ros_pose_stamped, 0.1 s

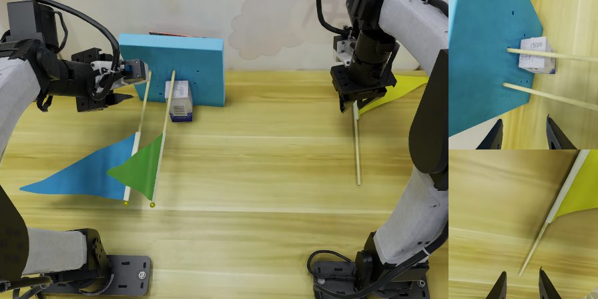R 326 -234 94, -8 -5 -100, 22 -97 3, 30. L 328 210 148, 45 -48 -75, -88 -13 -45, 42. Camera -83 -1 720, 44 3 -90, 3 -100 -2
right_pose: {position: {x: 0.3256, y: -0.2343, z: 0.0941}, orientation: {x: 0.992, y: 0.112, z: -0.045, w: 0.021}}
right_gripper: {position: 0.0300}
left_pose: {position: {x: 0.3284, y: 0.2099, z: 0.1484}, orientation: {x: 0.666, y: -0.658, z: 0.351, w: 0.010}}
left_gripper: {position: 0.0420}

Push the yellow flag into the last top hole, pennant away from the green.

right_pose: {position: {x: 0.3353, y: -0.2576, z: 0.0917}, orientation: {x: 0.994, y: -0.001, z: -0.107, w: 0.001}}
right_gripper: {position: 0.0291}
left_gripper: {position: 0.0423}
